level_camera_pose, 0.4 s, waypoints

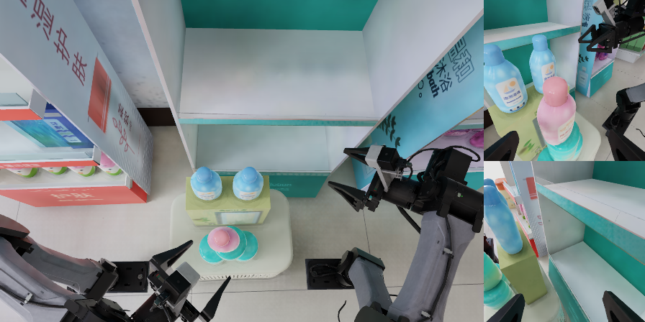R 224 632 215, -84 27 48, 50 1 87, 79. L -47 617 26, 66 25 71, 74 -2 -67, 91. Camera 955, 3 94 34, 100 -3 0
R556658304416527548550501587079 L488654256566525571574498433091

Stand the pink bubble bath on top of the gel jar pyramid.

R556658304416527547549500587078 L486653255563524573575501434092
